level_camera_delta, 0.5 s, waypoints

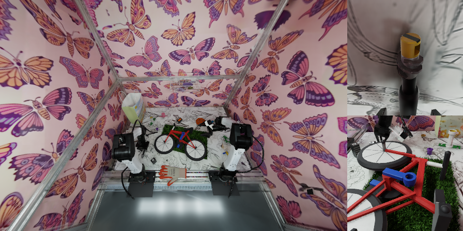R 220 734 442, -97 23 -1, -1 0 100, 93. L -281 863 313, -4 95 -31, 100 1 -9, 39. Camera 883, -1 77 64, 100 2 0

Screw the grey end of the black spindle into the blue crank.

R500500499500500499500 L499505498498500499499
